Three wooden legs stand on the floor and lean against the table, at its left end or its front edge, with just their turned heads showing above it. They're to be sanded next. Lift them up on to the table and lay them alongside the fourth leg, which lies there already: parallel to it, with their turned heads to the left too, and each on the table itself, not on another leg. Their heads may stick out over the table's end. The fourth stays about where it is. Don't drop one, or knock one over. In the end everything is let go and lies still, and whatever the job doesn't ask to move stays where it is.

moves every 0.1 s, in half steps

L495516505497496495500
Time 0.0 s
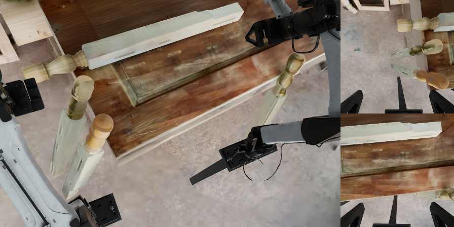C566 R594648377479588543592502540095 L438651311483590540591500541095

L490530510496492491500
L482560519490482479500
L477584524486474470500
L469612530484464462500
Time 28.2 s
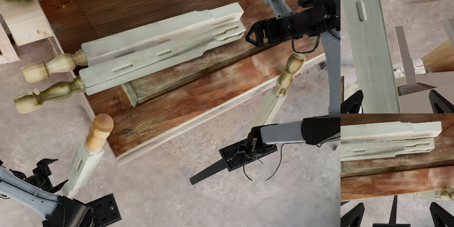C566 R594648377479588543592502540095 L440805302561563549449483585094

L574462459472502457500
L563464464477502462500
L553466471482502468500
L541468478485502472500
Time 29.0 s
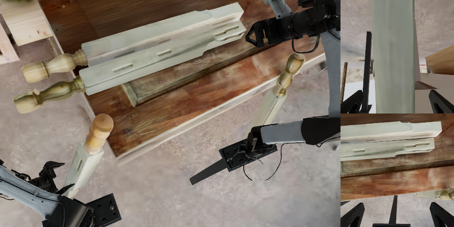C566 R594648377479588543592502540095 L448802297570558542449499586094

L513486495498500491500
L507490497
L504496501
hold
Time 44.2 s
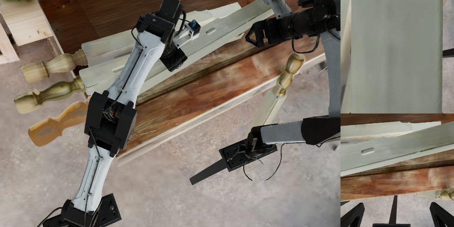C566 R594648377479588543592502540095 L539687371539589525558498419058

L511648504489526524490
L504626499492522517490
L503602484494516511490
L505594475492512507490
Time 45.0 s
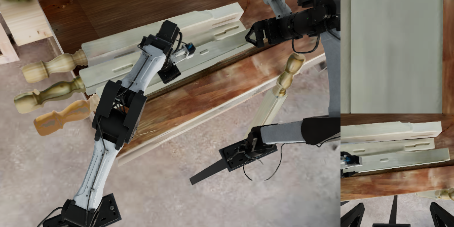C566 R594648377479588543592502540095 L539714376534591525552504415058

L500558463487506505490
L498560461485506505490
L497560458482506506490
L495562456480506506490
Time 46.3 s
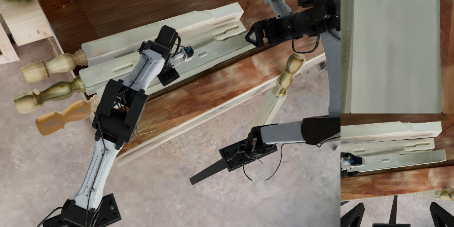C566 R594648377479588543592502540095 L539719377534590527552506415058

L495550456480506506490
L495542458480504506490
L495542458480504506490
L495542458480504506490
L494540460480504506490
L494540460482504506490
L494540460482504506490
L494538462482504506490
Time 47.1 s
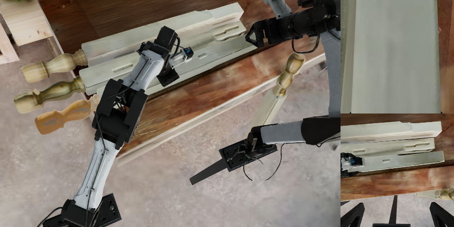C566 R594648377479588543592502540095 L539719377535590527551505414058

L494538462482504506490
L494538462482504506490
L495538464482504506490
L495536466484504507490
L495536464484504507490
L495536466484502507490
L495536466484504507490
L495536466484504507490
L495536466484502507490
L495536466484502507490
L495536466484504507490
L495536466484502507490
L495536466484502507490
L500500500500500500490
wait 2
L499502496
R513506499497506503500 L496506491495500503521
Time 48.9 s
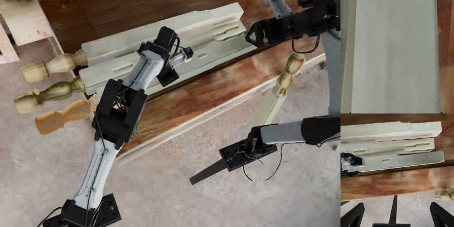C566 R594648377479588543592502540095 L540719377536590527551505414059

R523514497492510507500 L490508488493498505521
R544528493486520516500 L486512481490496508519
R556538487481526521500 L472514490492492510500
R570550478475532529500 L470496489492492510500
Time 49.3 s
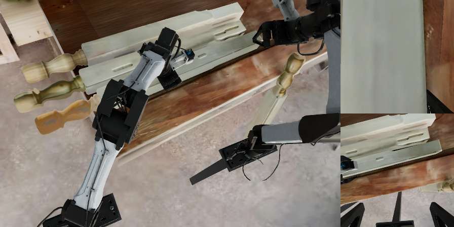C566 R603653377480589540596510525095 L541719375536590524550503413078

R575556473474536535500 L470476489494492511500
R579562468473538539500 L464440488494492511500
R573564466475536542500 L460402485494492511500
R568566468476536544500 L433362478492480510500
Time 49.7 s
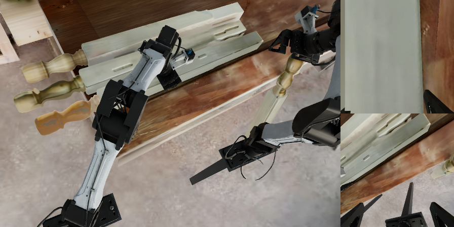C566 R618661374477591535597525500095 L540717373535591521549502413079

R568572470476536546500 L409330474494470507500
R568576468476536546500 L377326463496456507500
R569576466478538546500 L356336457496446507500
R567578463480538547500 L334364454496434507500
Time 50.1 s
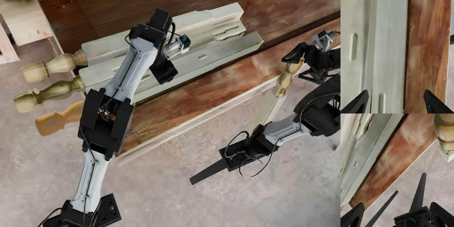C566 R636675369465589530584544467095 L529692365534592521558497418079

R565580463482540547500 L321398458496428511500
R563584464484540548500 L317420455493426513500
R562586466486540548500 L322422454497426514500
R560590470486540546500 L321420447501424515500
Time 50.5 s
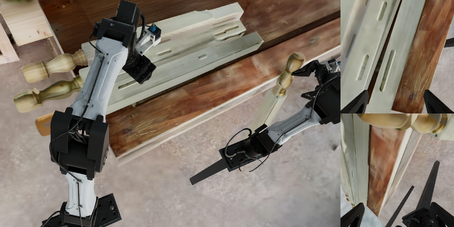C566 R649688363455584530564554445095 L510681357531592523575492434079

R559594474486542546500 L320418441503422515500
R554600477486542546500 L320422435504422517500
R551604480486546548500 L321428431504422517500
R550608486486548548500 L322438423502420519500
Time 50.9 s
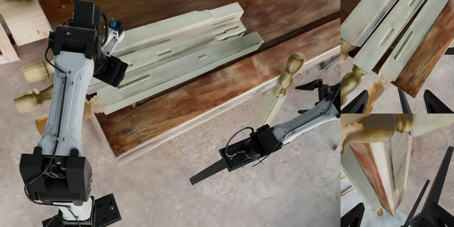C566 R662709357443575534533559426095 L487668344522592532592491462079

R551608491484550546500 L323442417502420519500
R550610496484550544500 L329444410502420519500
R547614500484552544500 L330446404502418519500
R540618503484552544500 L336448397502418519500
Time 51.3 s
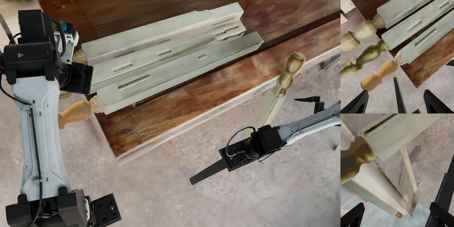C566 R671730355438566542502555417095 L466659331511591539599491493079

R536622504484554546500 L339452392502418519500
R531622507484554548500 L355458395502424519500
R529624508484556548500 L370464402500430518500
R525624509483556550500 L394472420498440518500
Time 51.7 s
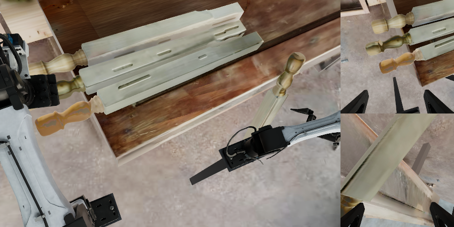C566 R678753355439559553471545416095 L449653318497590544597492522079

R520622510483556550500 L410478432497448516500
R516622510481558551500 L430482452495460515500
R512622509481558551500 L444484464494468517500
R509622506480560553500 L454484474496474518500
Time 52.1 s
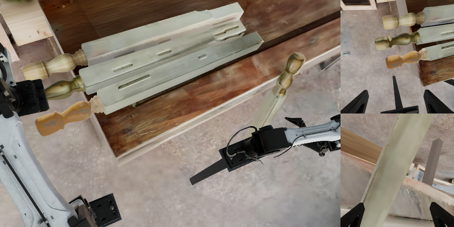C566 R683776355444553563443530424095 L444653314494590542595492530079

R507622504482560553500 L454484476496474518500
R499610504485556552500 L454482478498474518500
R492596507488552548500 L454482478498474518500
R484568515491540541500 L458484479498476518500
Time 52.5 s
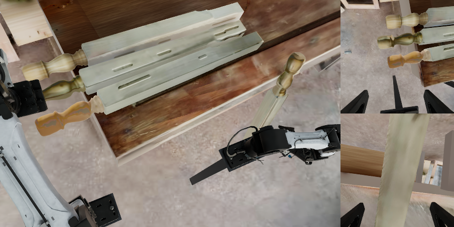C566 R685796355452550572421513439095 L443652312491590542593493535079

R481548521492532535500 L465484484499482516500
R484522517497522526500 L472488490497488514500
R485506511500514520500 L478494495498494510500
R483498511503508517500 L486500499497496505500
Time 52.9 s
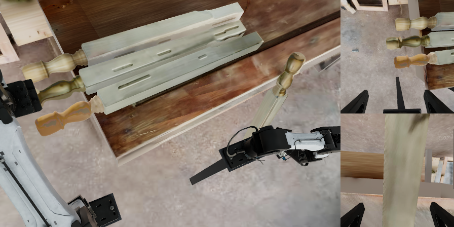C566 R686801356457549576415507447095 L439650311483590541591498541079

R478496508503506517500 L492504500
R474496507503504517500 L498504502
R470498506500504518500 L499504504
R471498504501502516500 L501504504
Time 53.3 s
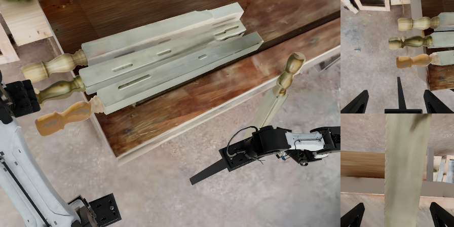C566 R686802356457548577414505449095 L438650310482590540591500542079

R477496503501502515500 L501504504
R485494501500500510500 L501502504
R494494499
R502496500
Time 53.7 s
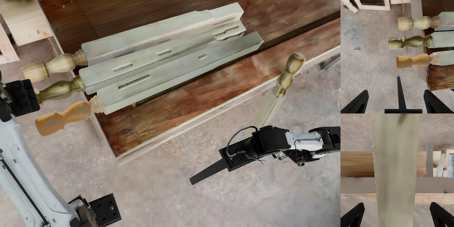C566 R683801357455545577414500449095 L438651311482590539591500542079

R504498499
R506498499
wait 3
R496508511
R489516524
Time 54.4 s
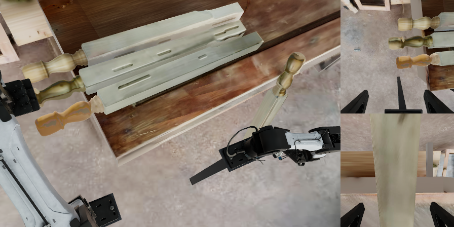C566 R683801357455545577414499449095 L438651311482590539591500542079

R477530542499500496500
R468540554
R469542557
R484540558501506494500
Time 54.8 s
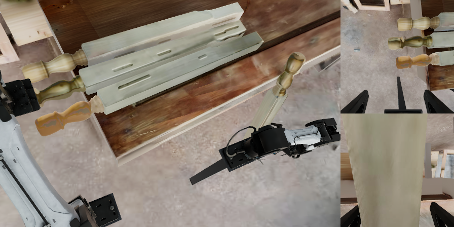C566 R676805365452546575415498447095 L438651311482590540591499542079

R492536545501508494500
R493532533501508496500
R496524518501506496495
R500518510503506497495
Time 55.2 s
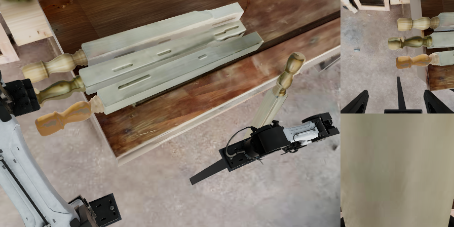C566 R675809371454547575415499448092 L438651311483590540591499542079

R499512504503504497460
R498510502502504498460
R494508501502502498460
R498508502503502497460
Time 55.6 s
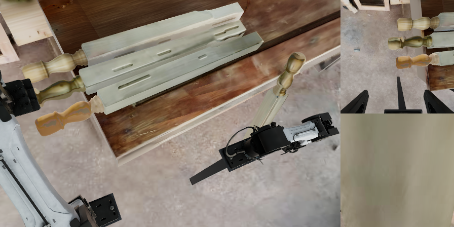C566 R675809371455547576414499449056 L438651311483590540591499542079

R498508502502502498460
R498508502502502498460
R498508502
R498508502
R498508502
R498508502
R498508502
R498508502
R498508502
R498508502
R498508502
R498508502
R498508502
R498508502
R498508502
R498504500
R500500498
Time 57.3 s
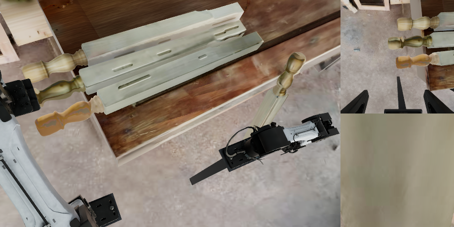C566 R675809371455546576414499450056 L438651311483590540591499542079

R501494494504500499490
R504488491
R508476483
R511462478506498501490
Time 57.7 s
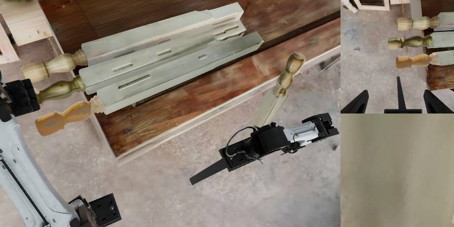C566 R675809371455546577414499450056 L438651311483590540591499542079

R519438467504498499490
R531414460
R543376454502496498490
R557340455500494498490
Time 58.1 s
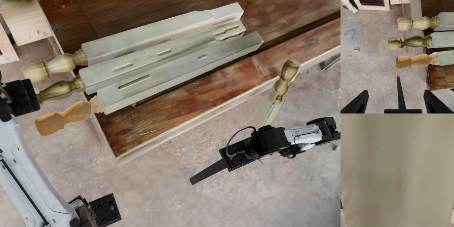C566 R671808362454551572417502445056 L438651311483590540591499542079

R562294466505490497490
R563254481513488495490
R553232499520484494490
R534228505520482492490
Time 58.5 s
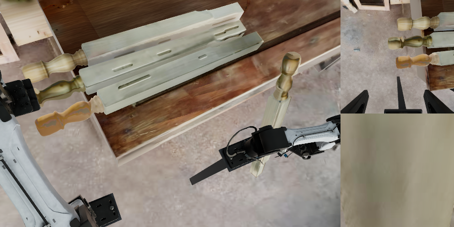C566 R675791354451560564422504437056 L438651311483590540591499542079

R503238513516476493490
R472250516507472497490
R446264525500470500490
R430272532496470501490
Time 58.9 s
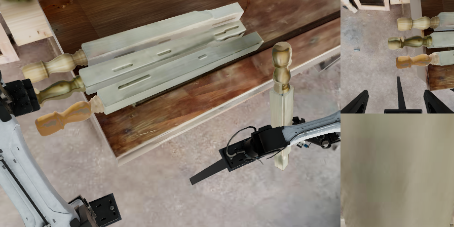C566 R677766354453570554436515424056 L438651311483590540591499542079

R419280536492472498490
R417286535491472494490
R413298533490474490490
R410306530490476488490
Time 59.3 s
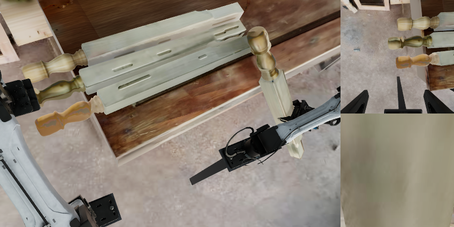C566 R665741360454582535458514411056 L438651311483590540591499542079

R403320524489476485490
R393328520487476483490
R387340513488476481490
R386348508489476477490
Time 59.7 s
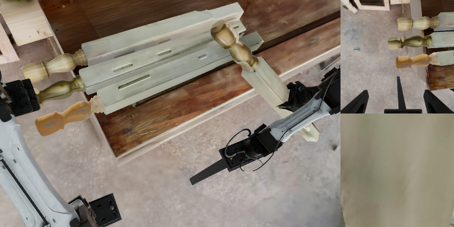C566 R650722365463591520477512403056 L438651311483590540591499542079

R387356500489478473490
R393362495490478469490
R396370490493478466490
R401374485496480462490
